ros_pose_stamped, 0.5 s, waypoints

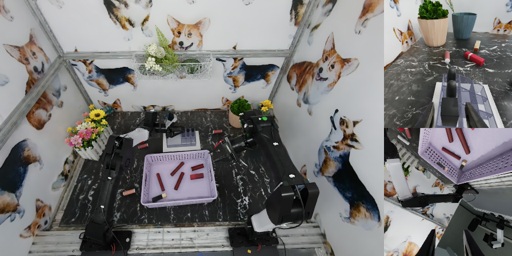R 234 -140 278, -8 83 -56, -75 -42 -52, 34. L 536 -2 84, 11 -97 -22, -99 -12 1, 38. Camera -129 -44 889, 64 -2 -77, -3 -100 0
right_pose: {position: {x: 0.2340, y: -0.1404, z: 0.2781}, orientation: {x: -0.812, y: 0.346, z: 0.224, w: 0.414}}
right_gripper: {position: 0.0338}
left_pose: {position: {x: 0.5360, y: -0.0018, z: 0.0844}, orientation: {x: 0.585, y: -0.517, z: 0.466, w: 0.417}}
left_gripper: {position: 0.0378}

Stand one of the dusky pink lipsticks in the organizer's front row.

right_pose: {position: {x: 0.2342, y: -0.1403, z: 0.2779}, orientation: {x: -0.812, y: 0.347, z: 0.224, w: 0.413}}
left_pose: {position: {x: 0.5216, y: 0.0429, z: 0.1229}, orientation: {x: 0.630, y: -0.535, z: 0.425, w: 0.369}}
left_gripper: {position: 0.0373}
